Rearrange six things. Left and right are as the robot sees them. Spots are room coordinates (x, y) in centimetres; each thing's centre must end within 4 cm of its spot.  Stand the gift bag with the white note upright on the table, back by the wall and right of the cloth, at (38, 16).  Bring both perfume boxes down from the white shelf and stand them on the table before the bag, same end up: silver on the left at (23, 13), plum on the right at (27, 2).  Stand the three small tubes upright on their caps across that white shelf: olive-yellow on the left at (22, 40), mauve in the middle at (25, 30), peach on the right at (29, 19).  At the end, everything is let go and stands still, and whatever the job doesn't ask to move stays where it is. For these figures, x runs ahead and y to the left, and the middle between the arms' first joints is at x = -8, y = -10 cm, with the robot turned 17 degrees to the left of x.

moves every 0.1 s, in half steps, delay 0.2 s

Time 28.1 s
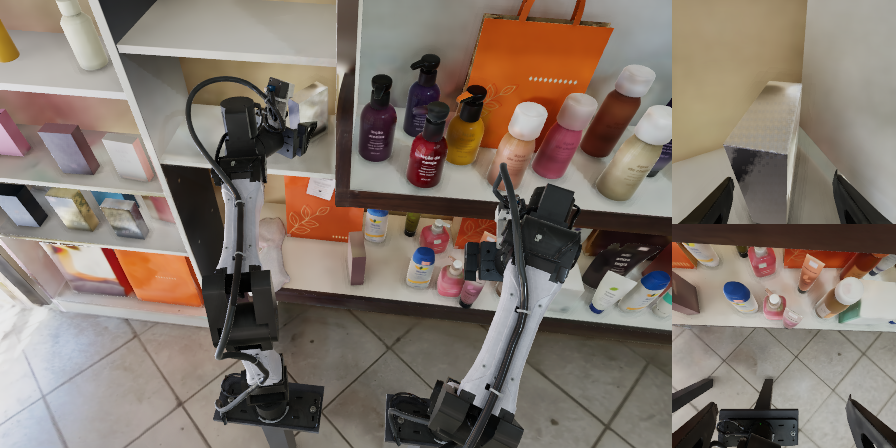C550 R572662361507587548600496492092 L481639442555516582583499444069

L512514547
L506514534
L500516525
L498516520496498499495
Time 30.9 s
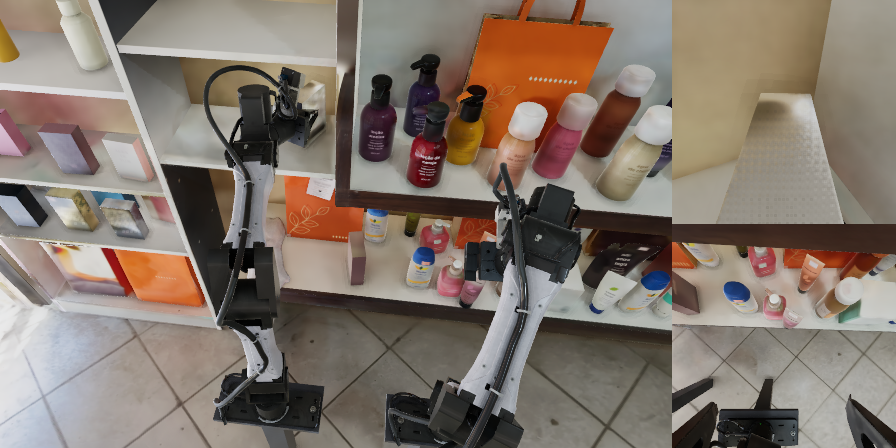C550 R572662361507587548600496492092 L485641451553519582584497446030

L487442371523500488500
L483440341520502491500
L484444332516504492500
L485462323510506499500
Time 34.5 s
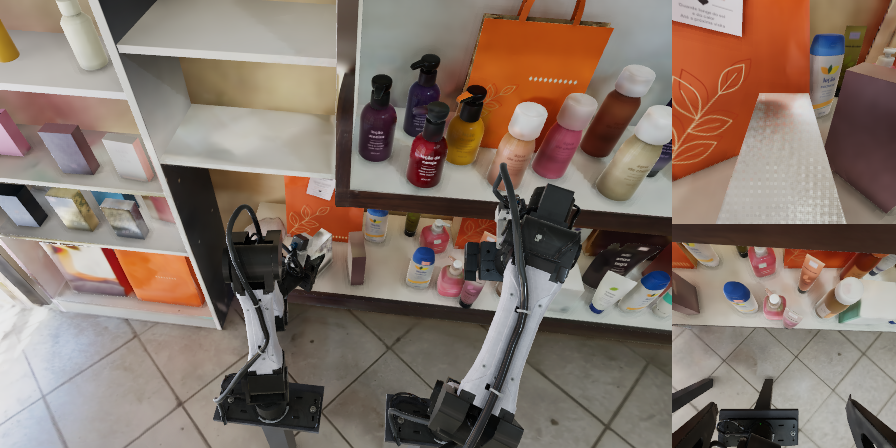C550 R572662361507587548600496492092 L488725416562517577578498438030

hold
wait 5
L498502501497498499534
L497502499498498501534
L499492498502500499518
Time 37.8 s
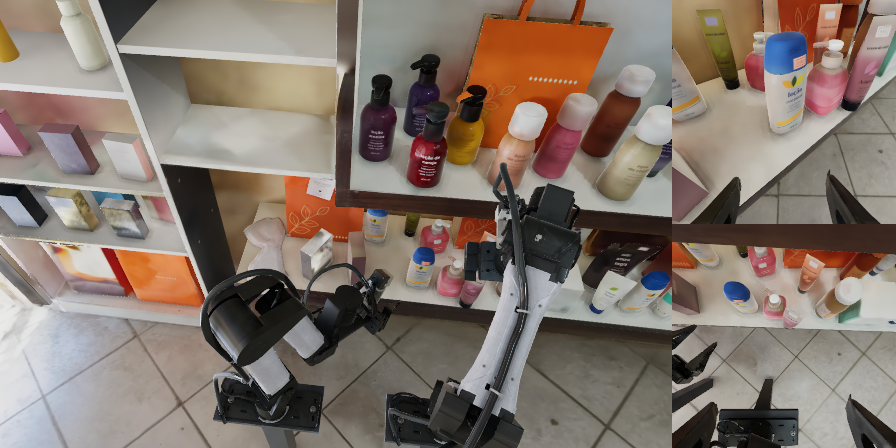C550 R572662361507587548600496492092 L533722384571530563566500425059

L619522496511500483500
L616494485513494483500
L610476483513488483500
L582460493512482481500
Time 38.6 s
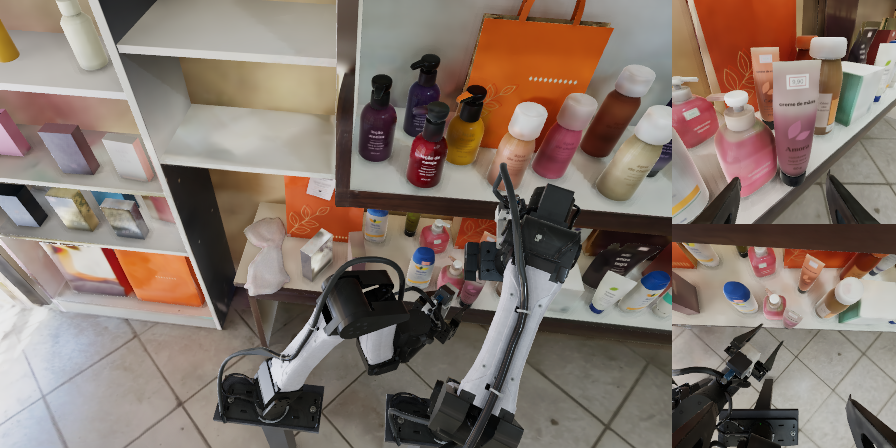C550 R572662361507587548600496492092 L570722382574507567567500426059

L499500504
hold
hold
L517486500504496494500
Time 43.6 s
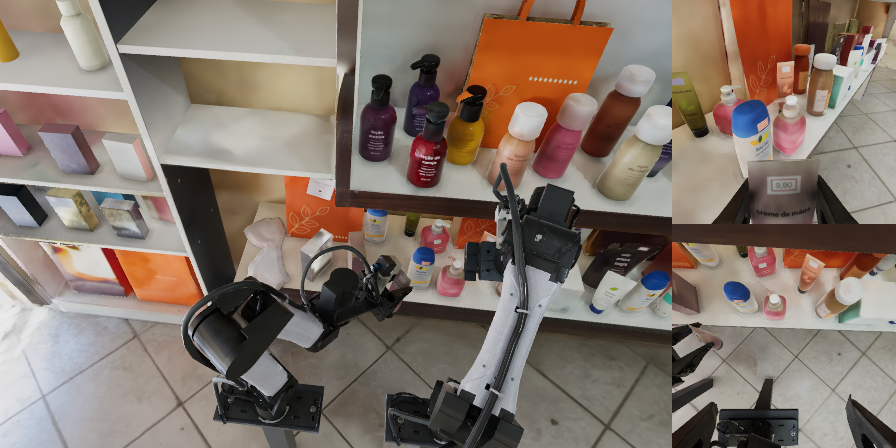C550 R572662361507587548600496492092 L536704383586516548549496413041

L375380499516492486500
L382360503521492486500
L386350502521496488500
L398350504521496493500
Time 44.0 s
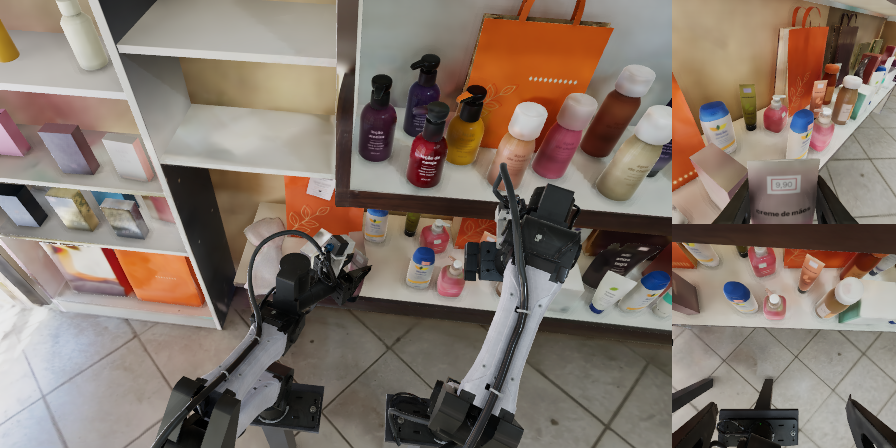C550 R572662361507587548600496492092 L511690388579513560561493421041

L407352507520498495500
L421354517516494499500
L428358529512488498500
L433356538511480500500
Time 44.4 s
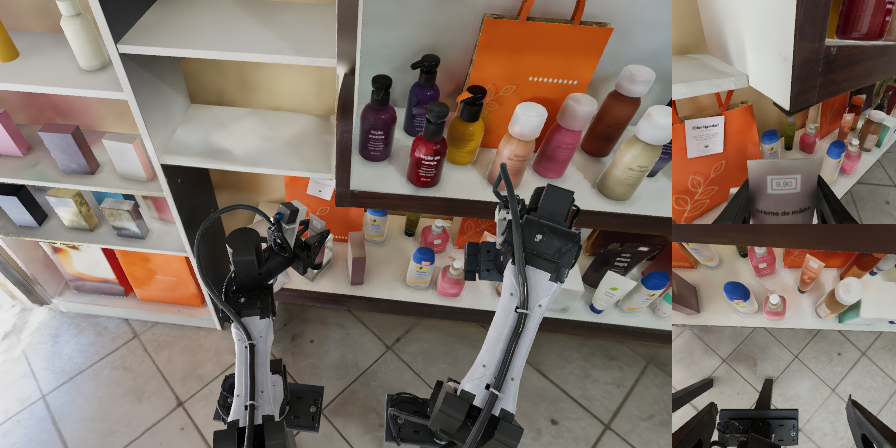C550 R572662361507587548600496492092 L490667393571505571571496430041

L429356546508474499500
L425356552508468499500
L418356556508462499500
L412366564511456496500
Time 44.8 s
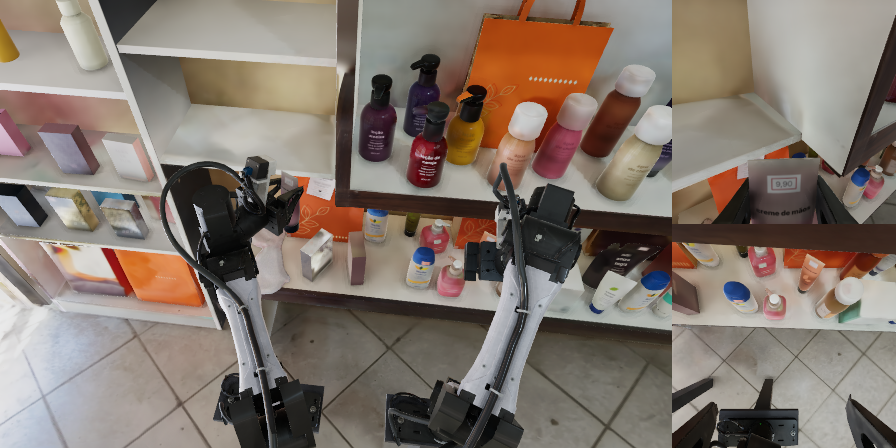C550 R572662361507587548600496492092 L477645402563503578578497437041

L409368568518452496500
L416404580515446495500
L420432593513440495500
L435470593509440495500
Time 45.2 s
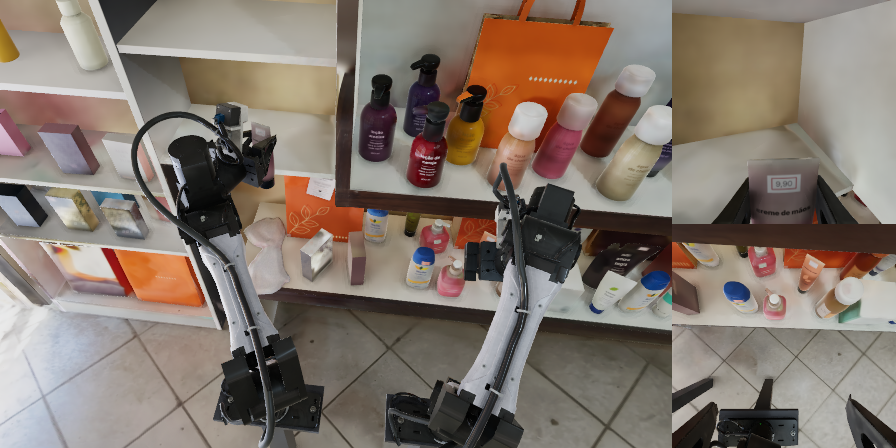C550 R572662361507587548600496492092 L463627415547499588588498453041

L446488589506442498500
L456494562506452498500
L462488543509458501500
L474482516510470503500
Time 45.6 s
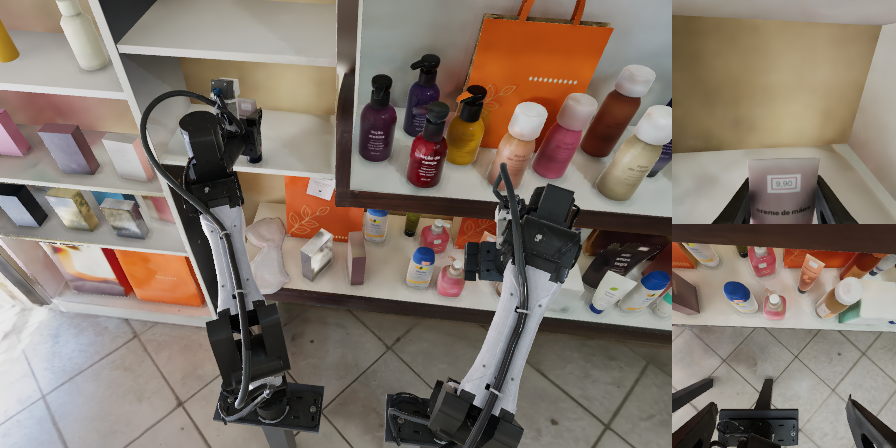C550 R572662361507587548600496492092 L455627432524500597597497476041

L483488500509480501500
L489492493509488501500
L495502493507492502500
L499508492503494501500
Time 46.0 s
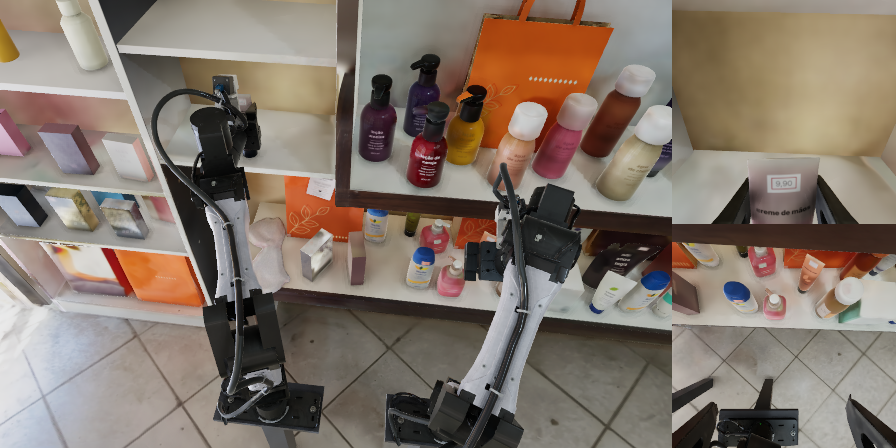C550 R572662361507587548600496492092 L452628436513499599599497487041

L500502489
L502500489
L502500489
L502500489
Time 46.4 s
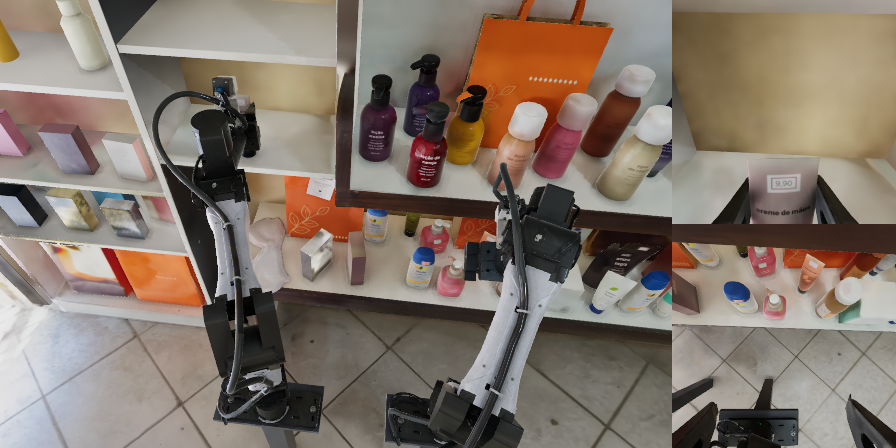C550 R572662361507587548600496492092 L451629437511497599599498489041

L502500489
L502500489
L502500493
L501498496
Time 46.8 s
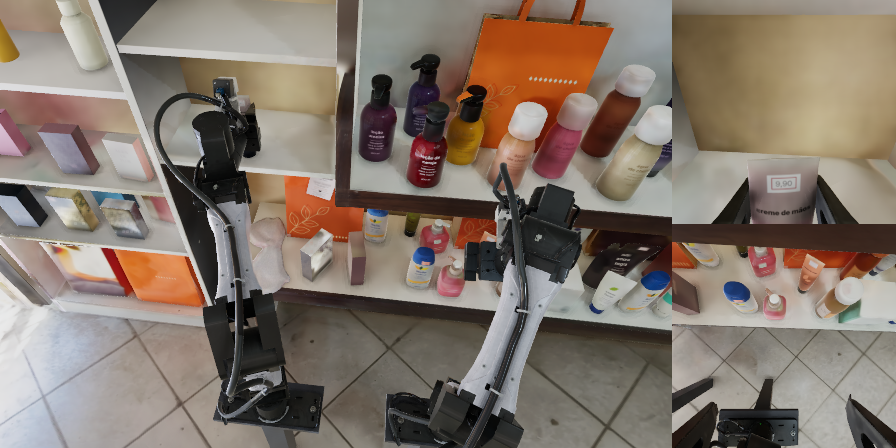C550 R572662361507587548600496492092 L451629436510497599600499490041

hold
hold
L501498497500500500534
L501498497500500500534
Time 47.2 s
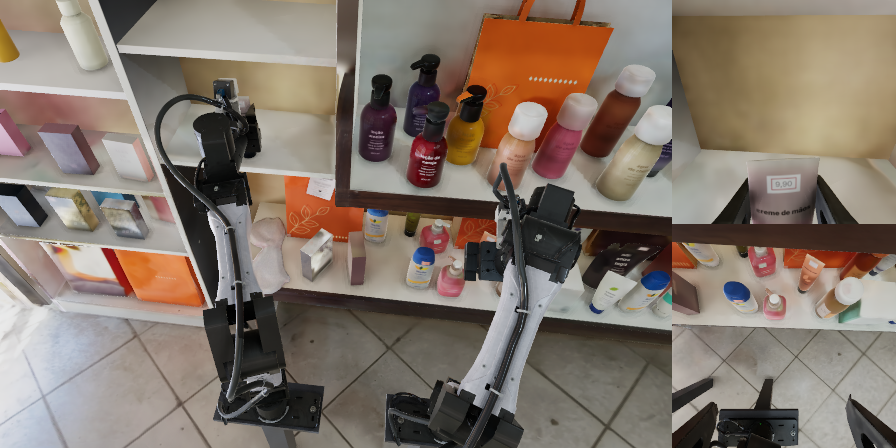C550 R572662361507587548600496492092 L451629435509496600600499491041

L501498497500500500518
hold
L499498484
L498498469
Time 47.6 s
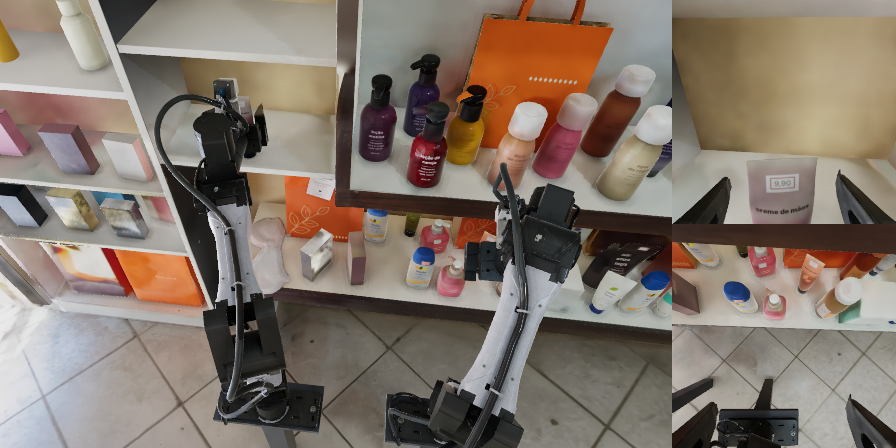C550 R572662361507587548600496492092 L451628435509496600600499491073

L498502446
L500506432
L516540418496504499500
L532570410491508499500
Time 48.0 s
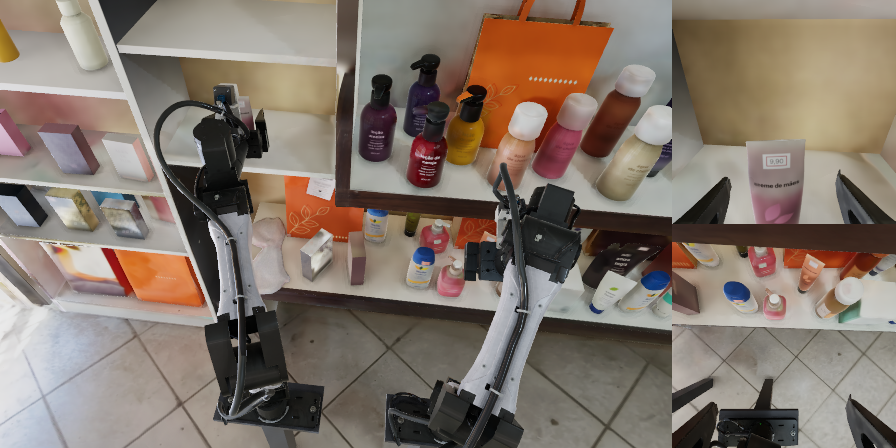C550 R572662361507587548600496492092 L452628429508496600600499492073

L560604411489512500500
L580616419490516501500
L591630432490516501496
L587634444492512503500
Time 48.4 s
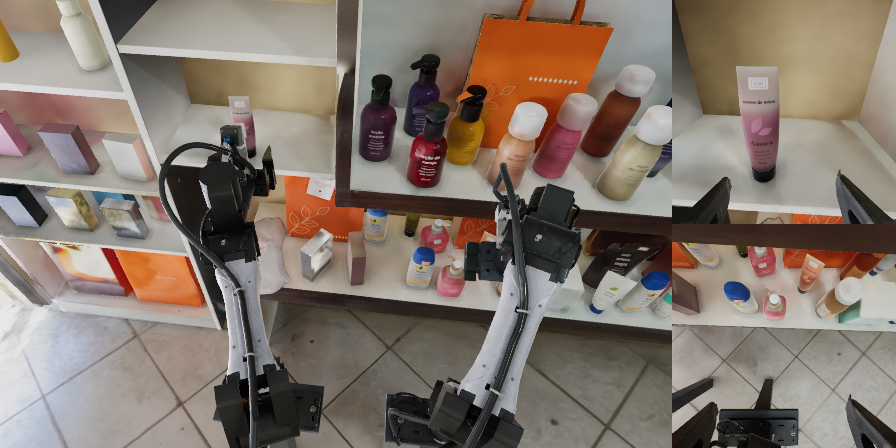C550 R572662361507587548600496492092 L459641413512500599599498488073

L585634458496508501494
L586632468498504501494
L593620480502500499494
L594616490502494499494
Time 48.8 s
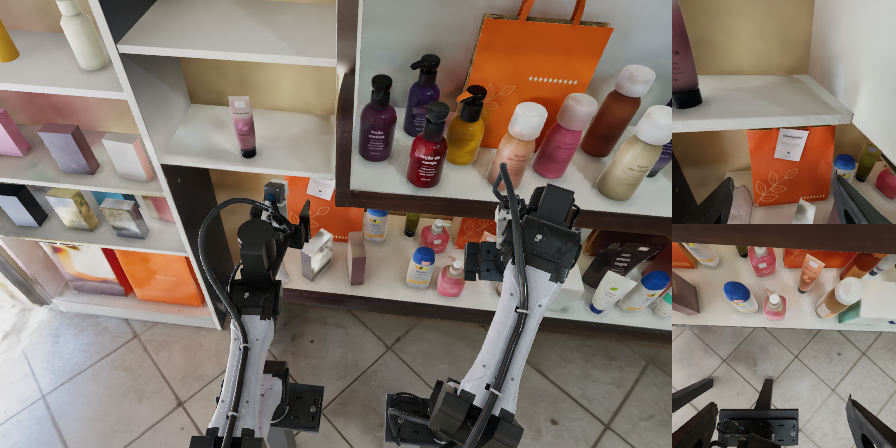C550 R572662361507587548600496492092 L478663401527502596596499473068

L581600501502488499494
L567594510500482500494
L553584518499482503500
L549578519499484504500
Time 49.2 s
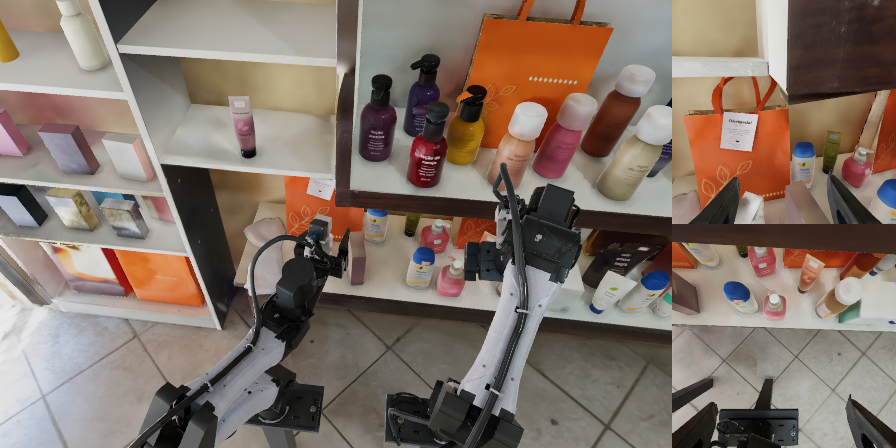C550 R572662361507587548600496492092 L500678398535493593593498465059

L557572529499486504500
L570570537498490507500
L581558563494492508500
L589526585495494504500
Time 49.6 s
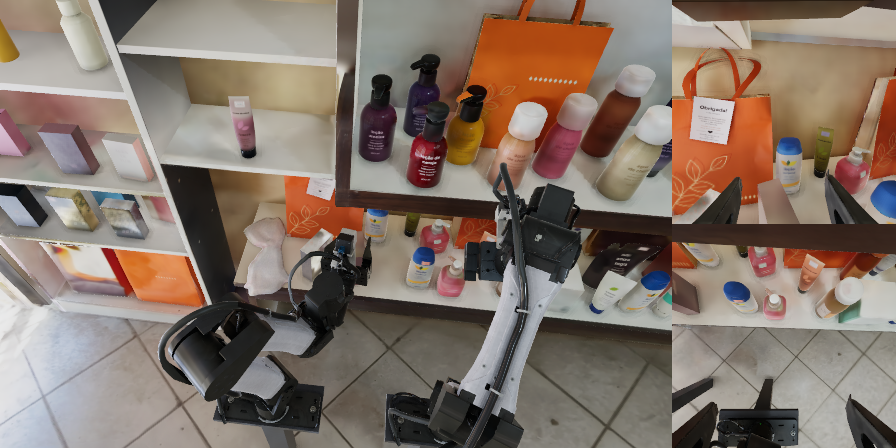C550 R572662361507587548600496492092 L512690400532490594595498468057

L575498594497500499500
L558492594496504499500
L543494593493508498500
L539492594492514496500
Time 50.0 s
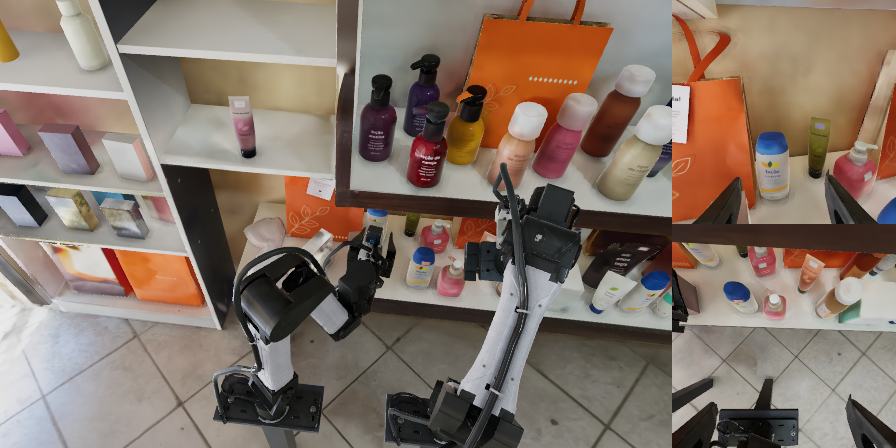C550 R572662361507587548600496492092 L525696412530496595595502470057

L547490594494518496500
L558490592494520496500
L562490576498518494500
L559492560500514494500
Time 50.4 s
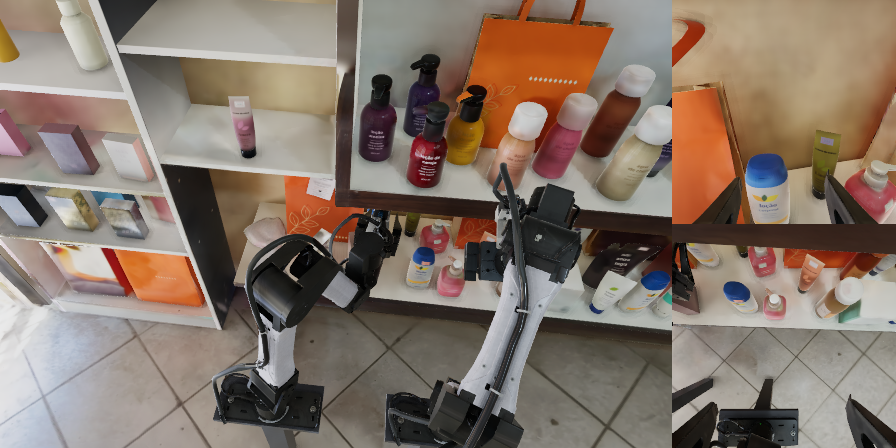C550 R572662361507587548600496492092 L530695427533501594594502467057

L541498539500510494500
L524502526499506496500
L512504517
L508502516
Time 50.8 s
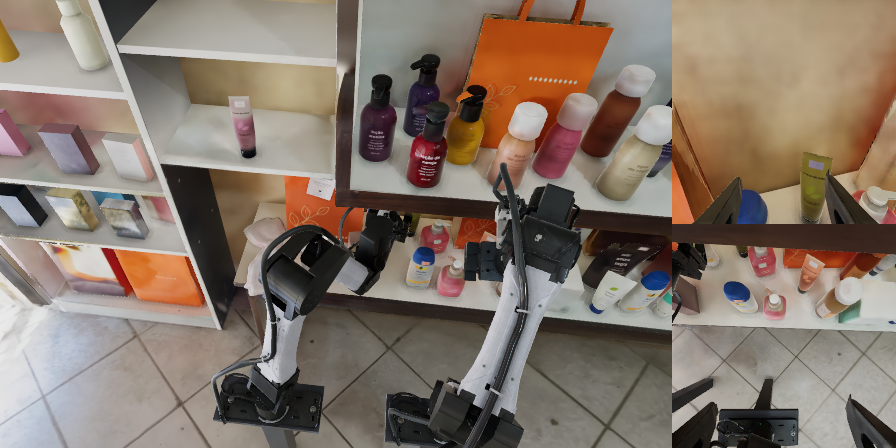C550 R572662361507587548600496492092 L537694434538500592592501462057

L508502516
L508502516
L505502513
L501502508
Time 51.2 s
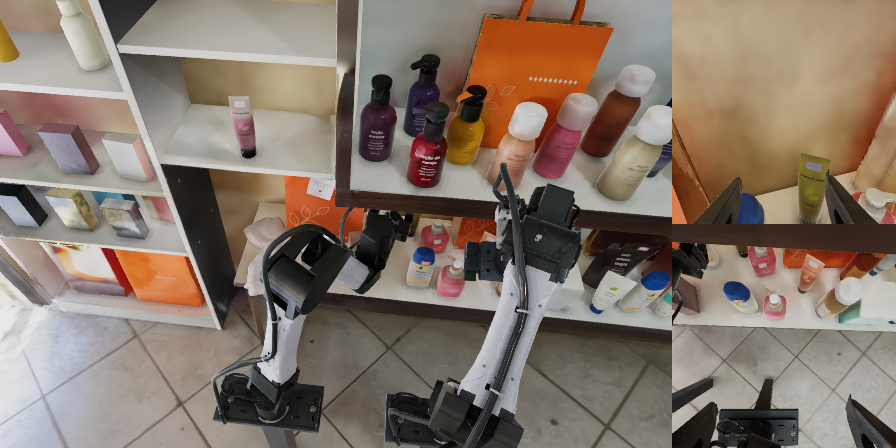C550 R572662361507587548600496492092 L538694435539500592592501461057

L501500504
hold
hold
hold
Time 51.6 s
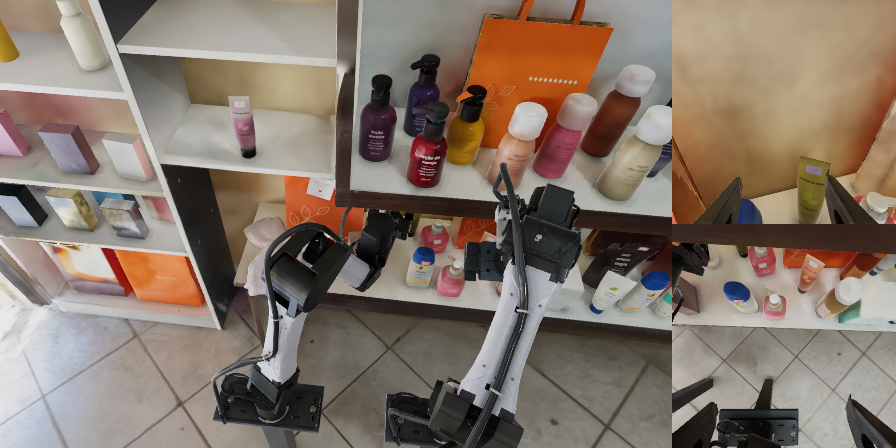C550 R572662361507587548600496492092 L538694436540500592592500460057

hold
L515500512
L529500522
L550502533496502501500
L563506540494502502500
L562512538487500505500
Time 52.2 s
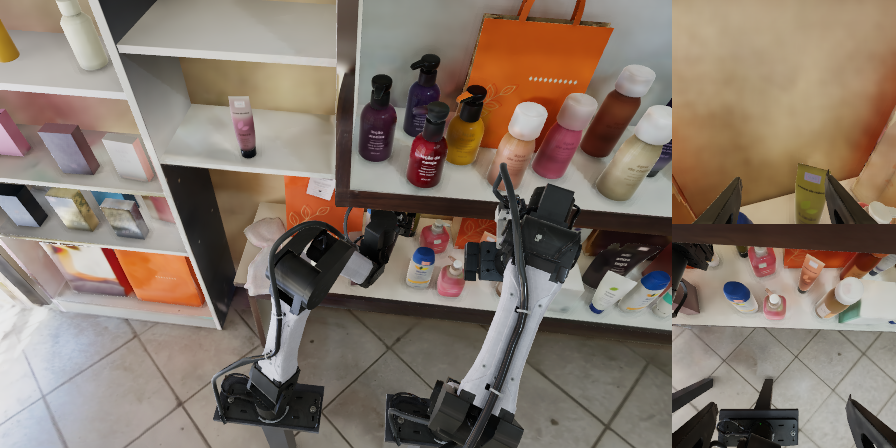C550 R572662361507587548600496492092 L541695439540501592592500460057

L560522532479500507500
L543526521477500506500
L529524517479500505500
L517528511480500505500
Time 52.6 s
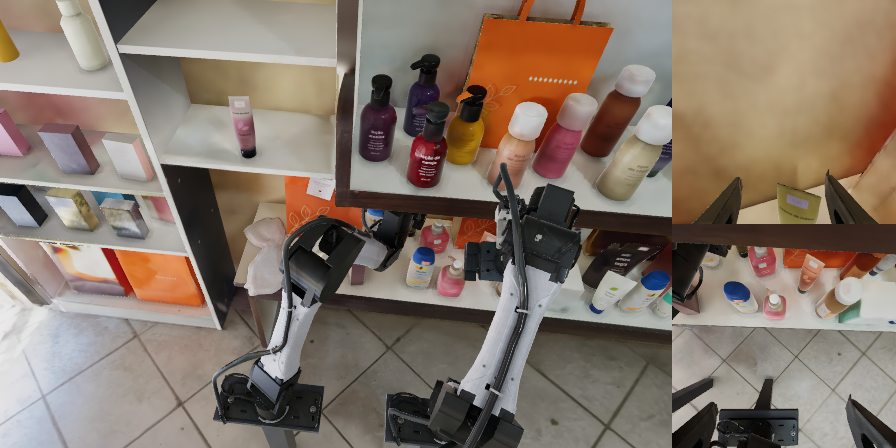C550 R572662361507587548600496492092 L550699446541514590591501459057

L512528509484500503500
L508528504492500501500
L508528499
L508520497
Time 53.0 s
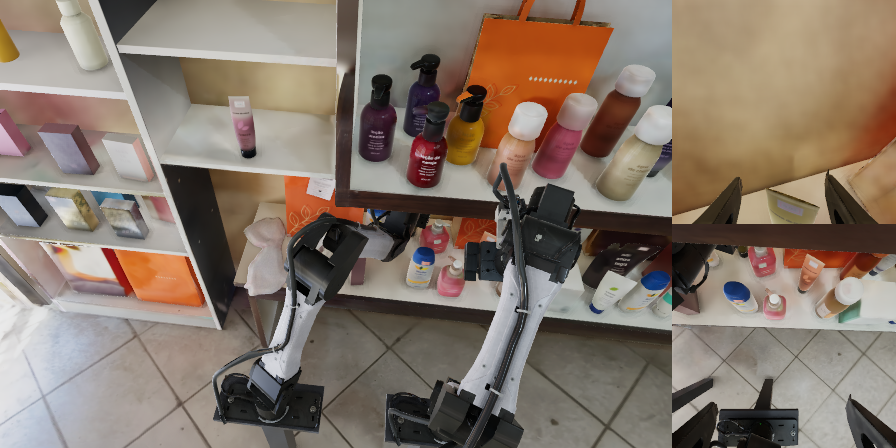C550 R572662361507587548600496492092 L552705448539526588591500459057

L508510497
L505502496501500497495
L505500496501500497495
L506500498501500497494
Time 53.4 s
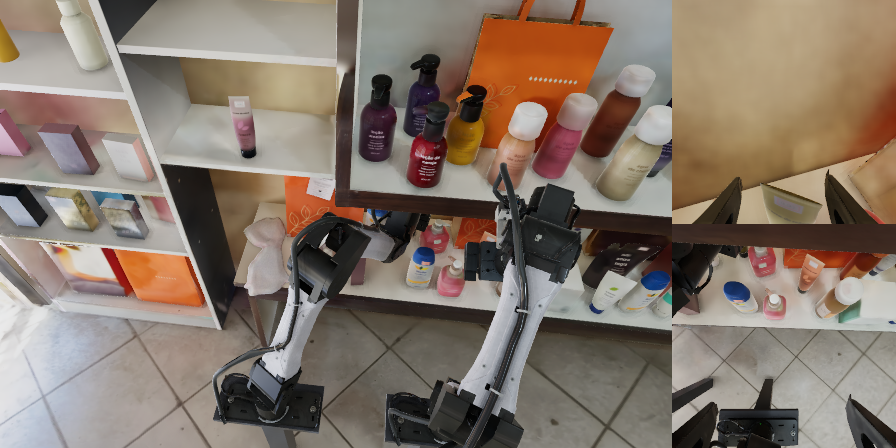C550 R572662361507587548600496492092 L553708449539528588591500459057

L506500498502500499494
L504502499500500500494
L502500499500500500494
L500500500500500500494
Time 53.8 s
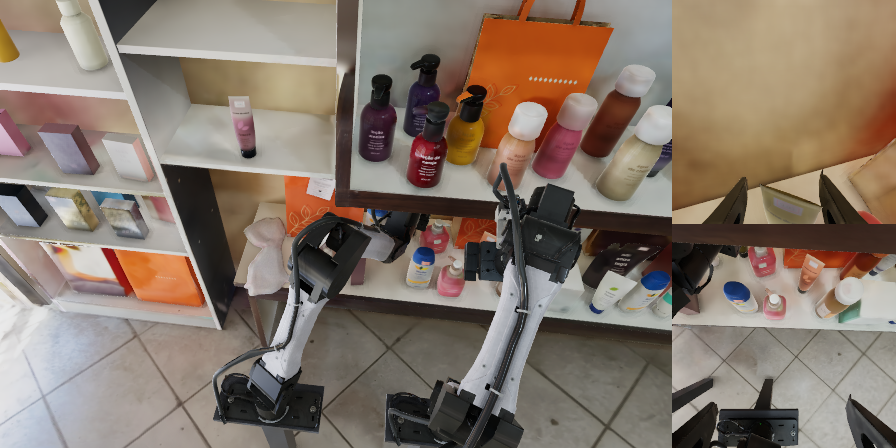C550 R572662361507587548600496492092 L553708449539527588591499460048

L500500500500500500494
L500500500500500500494
L500500500500500500494
L500500500500500500494
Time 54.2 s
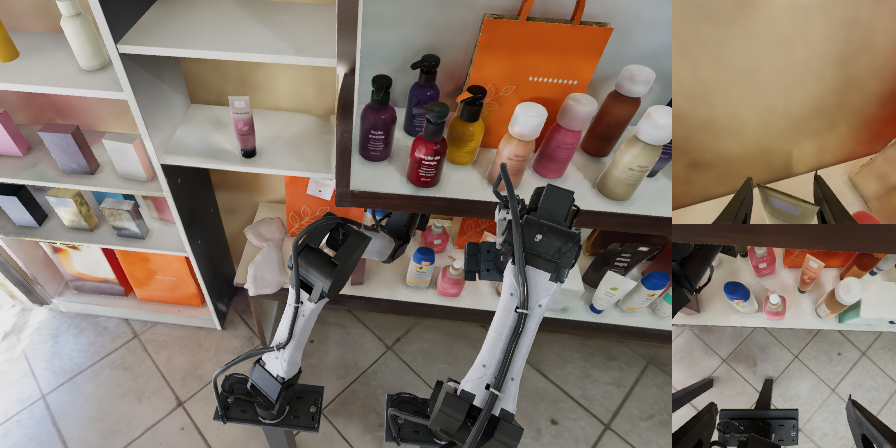C550 R572662361507587548600496492092 L553708449539527588591499460040

L500500500500500500494
L500500500500500500495
L500484500502500499495
L500468500502500499507
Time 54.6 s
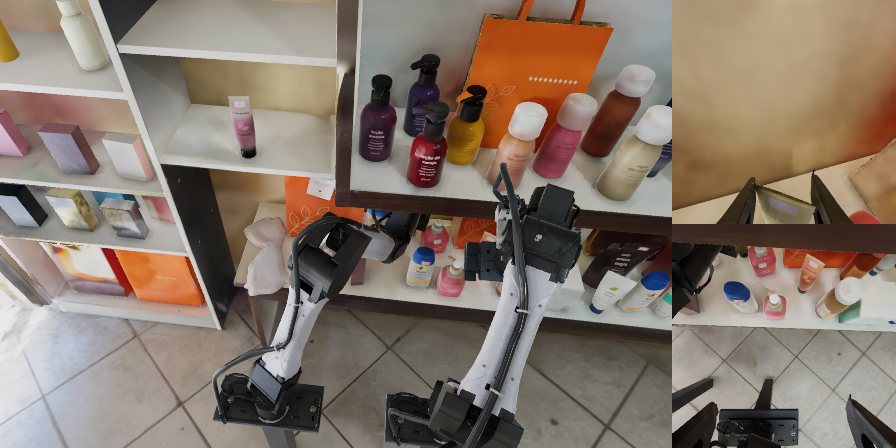C550 R572662361507587548600496492092 L553708449539527588591499460037

L491456493511504496500
L483442487522508490500
L469438466528514488500
L459444449528518490500
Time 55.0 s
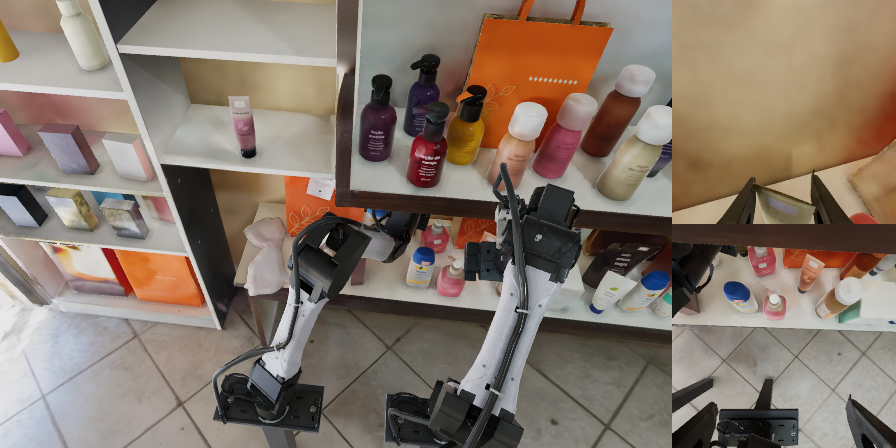C550 R572662361507587548600496492092 L553707449539527588591499459037

L448446431521518495500
L447450415515516499500
L451458401509510501500
L453462396507504502500
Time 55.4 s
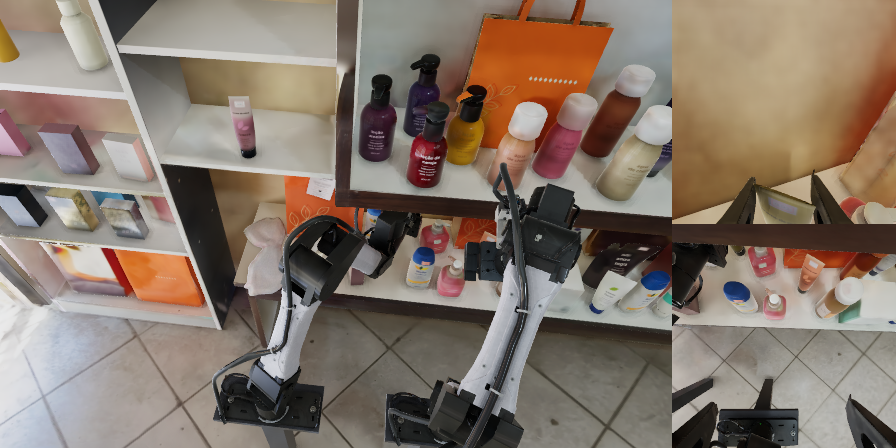C550 R572662361507587548600496492092 L548703441548512587588497452037

L456472399503496503500
L463480401503490501500
L464486409501484502500
L460492415497480503500
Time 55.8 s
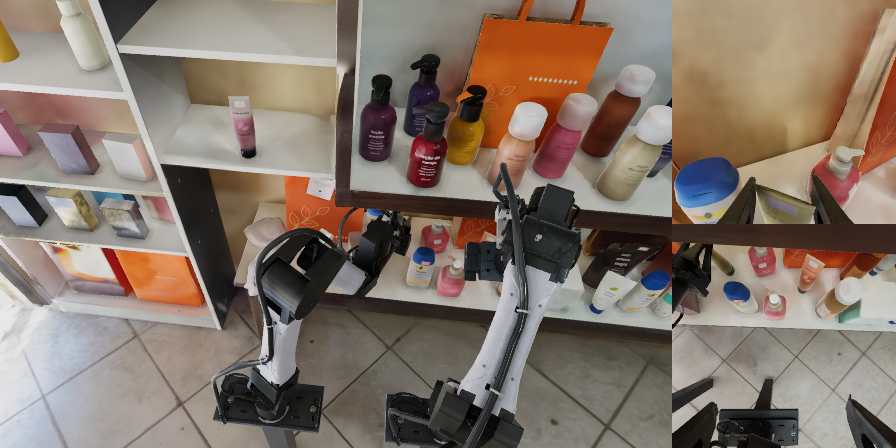C550 R572662361507587548600496492092 L541701426550513586586498450037

L458498415491480505500
L460504415485482505500
L464506428486484503500
L470506445487486500500
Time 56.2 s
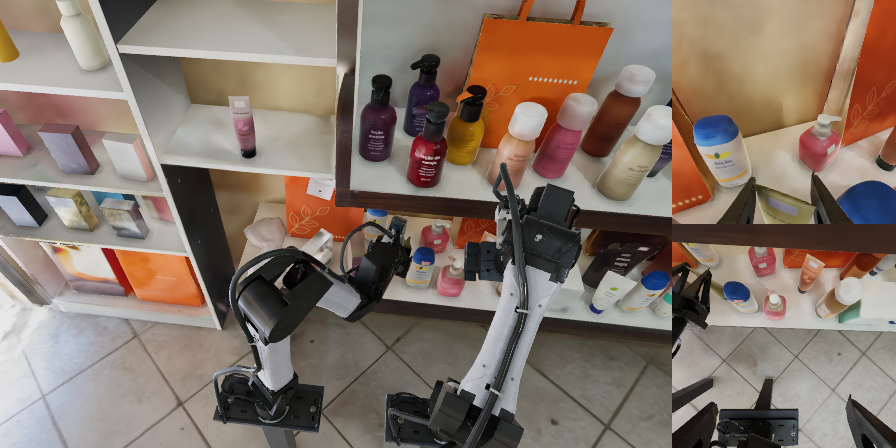C550 R572662361507587548600496492092 L538703411545520587589501454037

L474508469493488498500
L477512483497492497500
L480512490501494497500
L484512491
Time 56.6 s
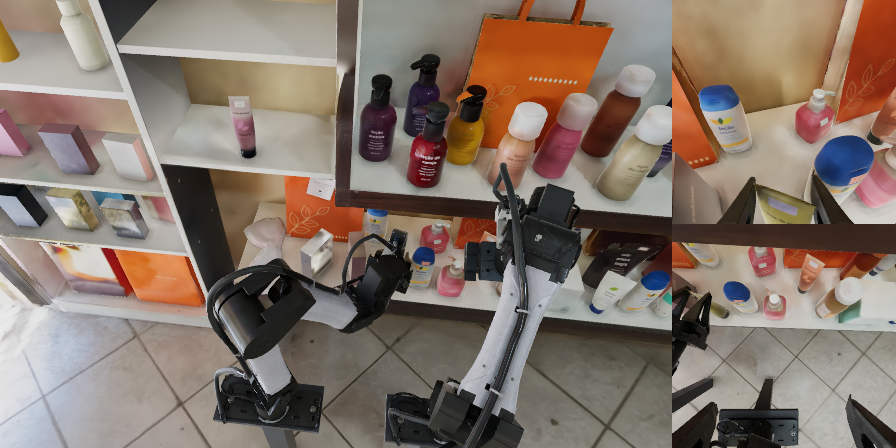C550 R572662361507587548600496492092 L536706402542527587590500457037

L485514493
L487520492
L487516492
L487512492
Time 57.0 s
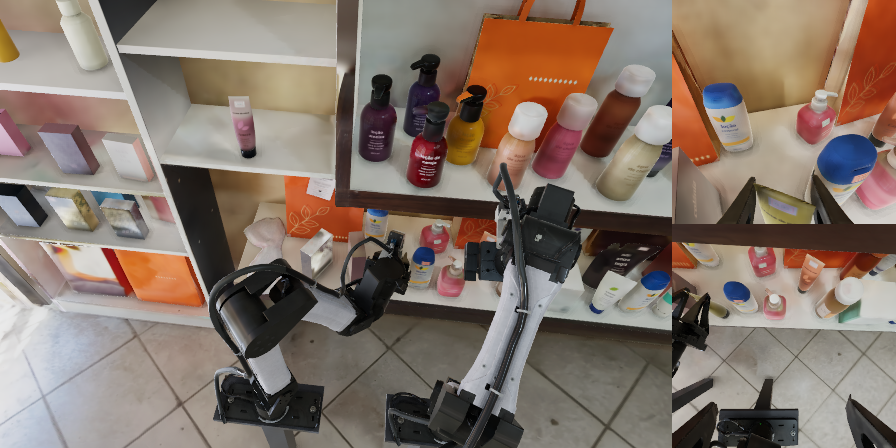C550 R572662361507587548600496492092 L535706402541526587591498458037

L487510492
L487508494
L487508494
L490506495
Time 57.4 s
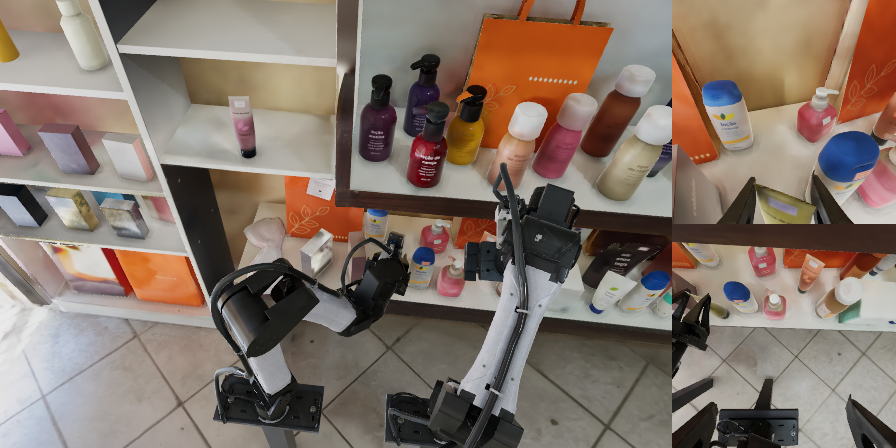C550 R572662361507587548600496492092 L535707402541526587591498458037

L494502496
L494502496
L495502498
L495502498
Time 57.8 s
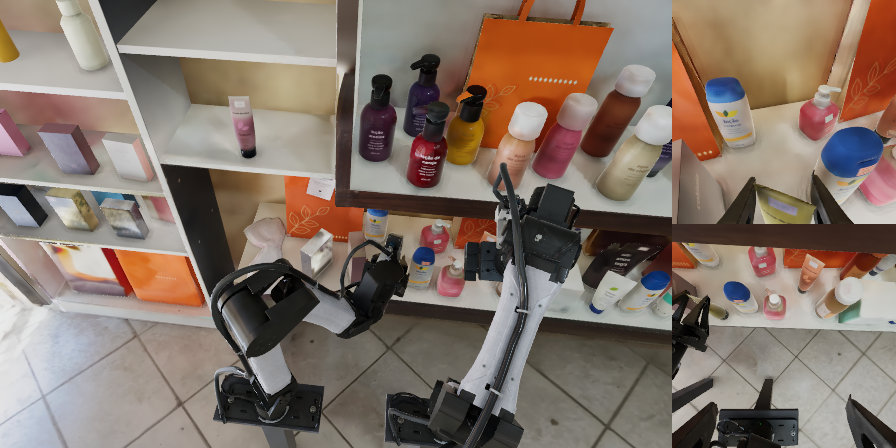C550 R572662361507587548600496492092 L534708402540526588591499459037

hold
hold
hold
hold
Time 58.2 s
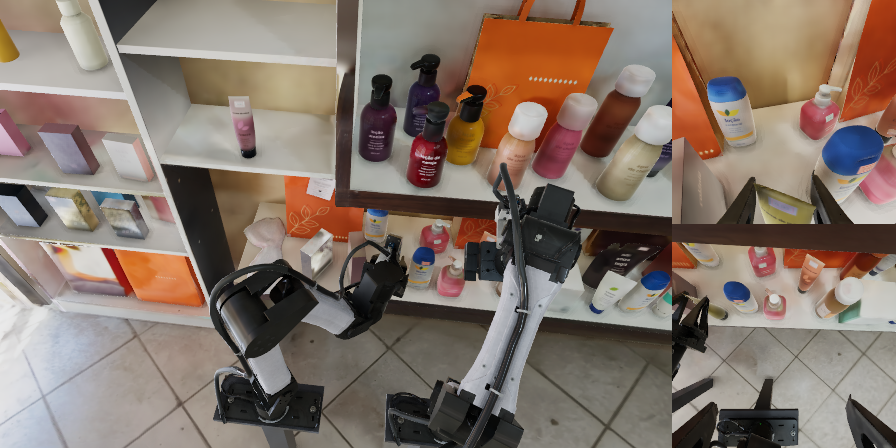C550 R572662361507587548600496492092 L534708401540526588591499459037

L500500500498500501528
L499500498498500501528
L500496500500500500515
L502492499
L503512501
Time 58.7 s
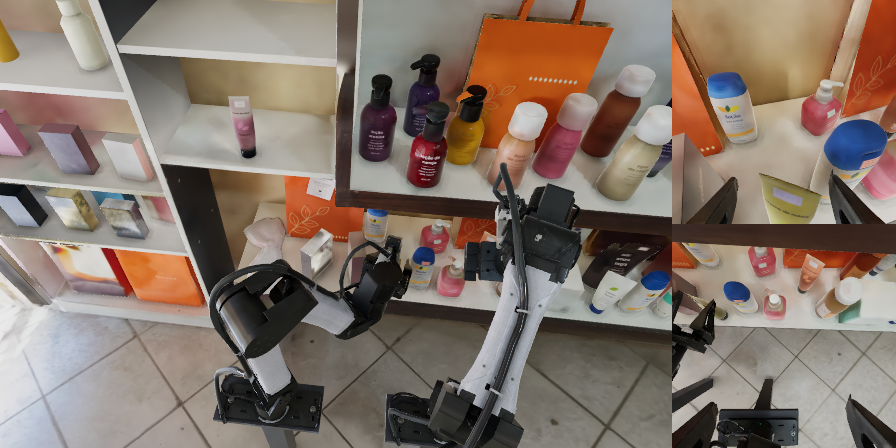C550 R572662361507587548600496492092 L533709401539527588591500459063

L503532501
L502564499
L499596496496500506500
L498594494494500506500
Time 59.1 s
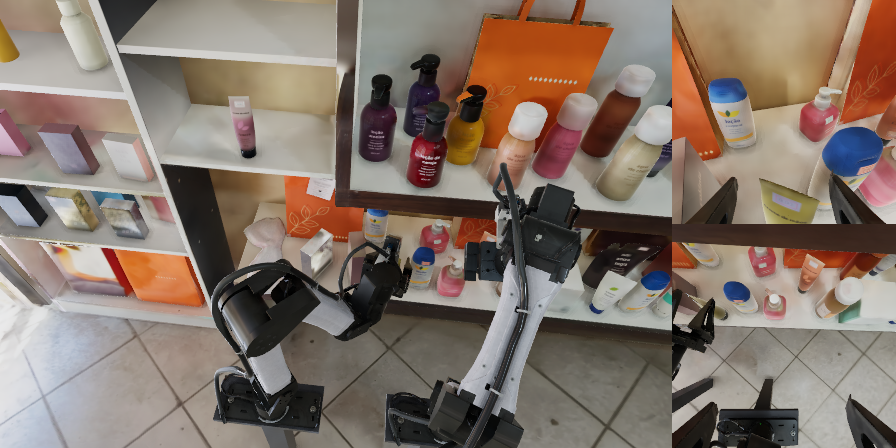C550 R572662361507587548600496492092 L534708401540524588591498459063

L498580494494500506500
L501548497
L502530499
L502516499499500503495
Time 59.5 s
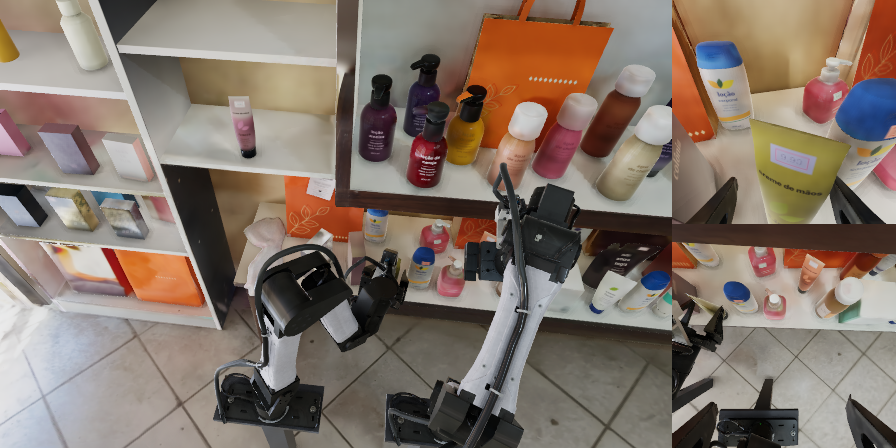C550 R572662361507587548600496492092 L533721401540525588591498460063

L502514499499500503495
L502516499499500503494
L504514501499502503494
L504512501499502503494
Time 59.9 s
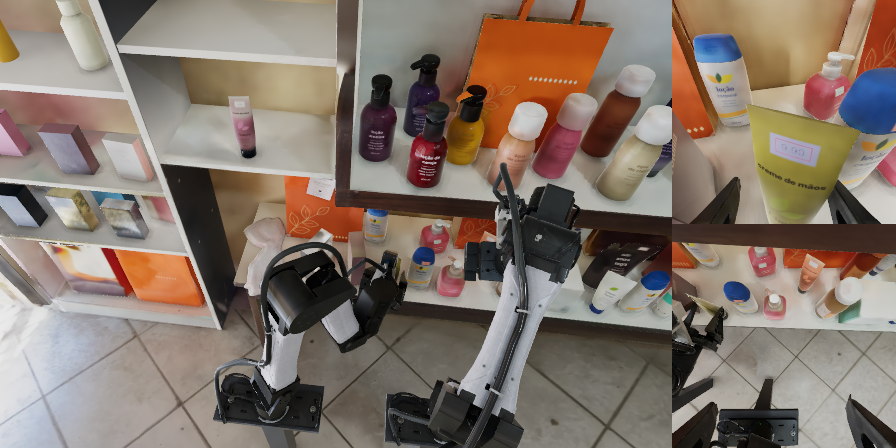C550 R572662361507587548600496492092 L533722401539526588592498460059

L504504501500502500494
L504500501500502500494
L504500501500502500494
L504500501500502500494
